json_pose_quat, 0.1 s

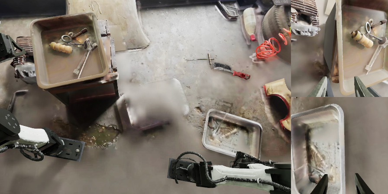R 96 -565 137, 28 -39 -88, -93 12 -35, 44. L 278 441 465, 41 -19 -89, 39 -85 36, 45. Camera 21 0 1057, 31 -4 -95, 18 -98 10
{"right": {"position": [0.096, -0.565, 0.137], "rotation": [0.017, 0.617, -0.747, 0.246], "gripper": 0.044}, "left": {"position": [0.278, 0.441, 0.465], "rotation": [0.146, 0.945, 0.232, 0.180], "gripper": 0.045}}

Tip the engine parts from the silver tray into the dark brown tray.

{"right": {"position": [0.093, -0.538, 0.125], "rotation": [-0.015, 0.628, -0.751, 0.204], "gripper": 0.045}, "left": {"position": [0.275, 0.437, 0.461], "rotation": [0.155, 0.945, 0.236, 0.166]}}
